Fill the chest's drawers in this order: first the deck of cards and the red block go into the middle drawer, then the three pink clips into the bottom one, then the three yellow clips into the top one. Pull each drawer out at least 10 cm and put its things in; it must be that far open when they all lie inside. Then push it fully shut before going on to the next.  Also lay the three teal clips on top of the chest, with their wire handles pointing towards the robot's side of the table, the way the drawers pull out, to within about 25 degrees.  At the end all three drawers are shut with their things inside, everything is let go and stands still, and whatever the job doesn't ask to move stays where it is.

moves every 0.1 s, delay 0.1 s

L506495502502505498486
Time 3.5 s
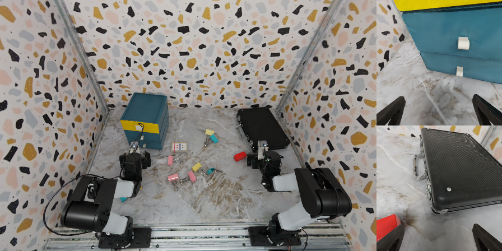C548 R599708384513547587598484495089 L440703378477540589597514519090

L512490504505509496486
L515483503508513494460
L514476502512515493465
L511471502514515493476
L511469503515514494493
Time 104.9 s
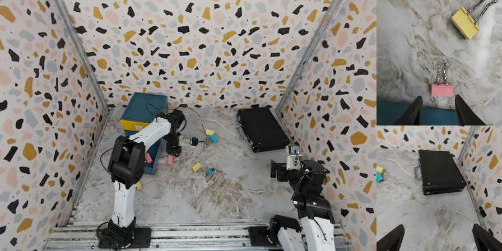C548 R605671351513547587598484493089 L492703379516599504500504400042

L501515496497500504500
L500516495496500504500
L499516494496500504500
L499514494496500504500
L499511495497500504500
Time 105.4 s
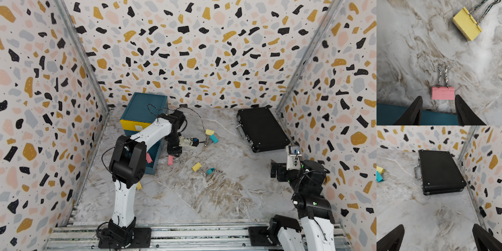C548 R605671351513547587598484493089 L493704379516599503500503400042

L499510495497500504500
L499510495497500504500
L499510495497500503500
L499510495497500504500
L499510495497500504500
L499509495497500504500
L499510495497500504500
L499509495497500504500
L499509495497500504500
L499510495497500504500
L499509495497500504500
L499509495497500504500
L499509495497500504500
L499510495497500504500
L499510495497500504500
L499508496497500503500
L498507496498499503500
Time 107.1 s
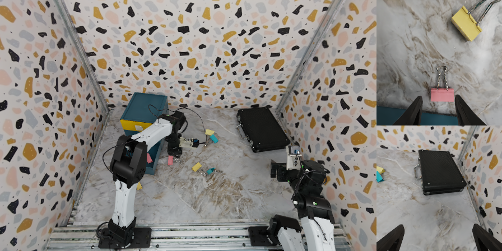C548 R605671351513547587598484493089 L493705379516599503500503400042

L498506497498499503500
L498506496498499503500
L498506497498499503500
L498506497498499503500
L498506497498500503500
L487506497498501508522
L477506497499502512522
L471508500500501514521
L468510503501501513511
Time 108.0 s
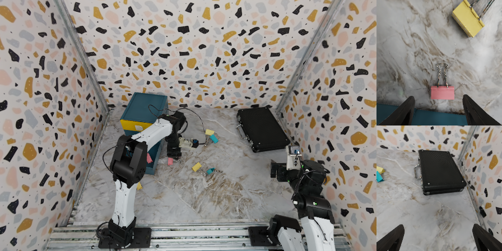C548 R605671351513547587598484493089 L491706379511599504499504400068

L471521500500500511506
L476531498498500510500
L483534497498501508500
L488534499498501507500
L489530499498501506500
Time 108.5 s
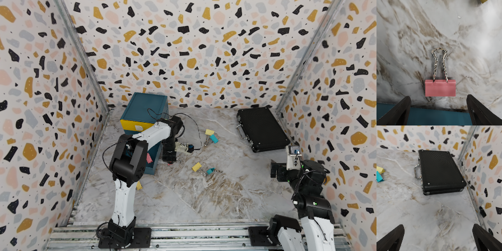C548 R605671351513547587598484493089 L483715378501600502498502400074

L490526500499500505500
L491520500499500505500
L491517499499500504500
L492513499498500504500
L492510498498500504500
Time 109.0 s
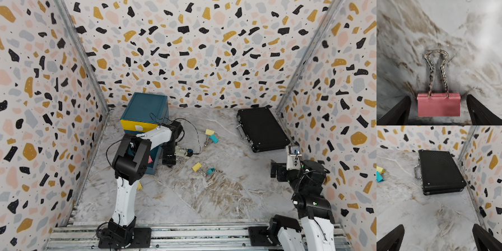C548 R605671351513547587598484493089 L482721377499600501498501400074

L492507499498500503460
L493507499498500503460
L493507499498500503460
L493507499498500503460
L493507499498500503460
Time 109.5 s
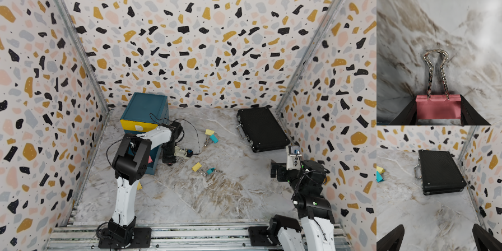C548 R605671351513547587598484493089 L482721377499600501498501400049

L493507499498500503460
L493507499498500503490
L493506499498500503490
L494506498498500503490
L495506498498500503490
L495506498498500503490
L495506498498500503490
L494499493496500503490
L494491488494500503490
L495473488496501501490
L497455490499501499490
L492439487504502496490
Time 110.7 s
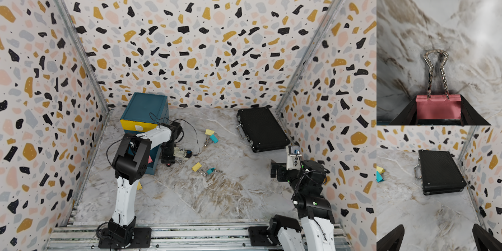C548 R605671351513547587598484493089 L480720375496600496498496400049

L487426483508503494490
L475425482511503491490
L465435482511503491490
L461454487509502491490
L463467495509502491490
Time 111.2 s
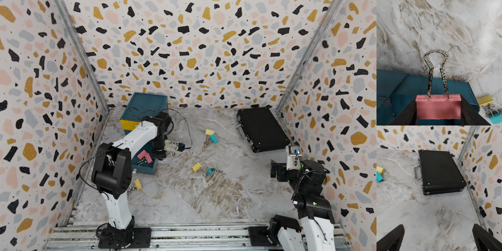C548 R605671351513547587598484493089 L468696372503599510498510401049

L469473499509503491490
L471476506511503491490
L472476512514503490490
L471476516516503490490
L484480512513503492490
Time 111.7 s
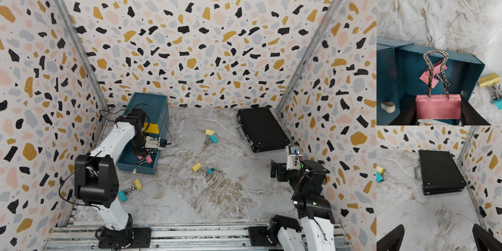C548 R605671351513547587598484493089 L451692374510598518503518402049

L485484515512503493490
L482487517512502493490
L476490520512501492490
L481491516510500494490
L487495516509501494490
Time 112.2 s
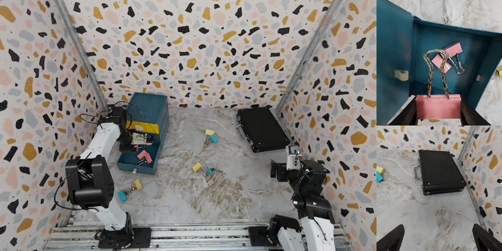C548 R605671351513547587598484493089 L438690379514595529508528404049

L492496517508502495490
L491497518508501495490
L490495516508500495490
L495496513508501496490
L499496511507502496490
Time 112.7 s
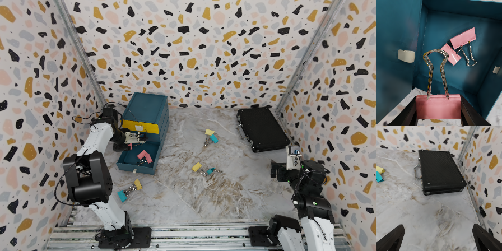C548 R605671351513547587598484493089 L432693383516593532510531405049

L502499508505502496490
L502502506504501496490
L503501504503501496490
L505501503503501497490
L506500503503501497490
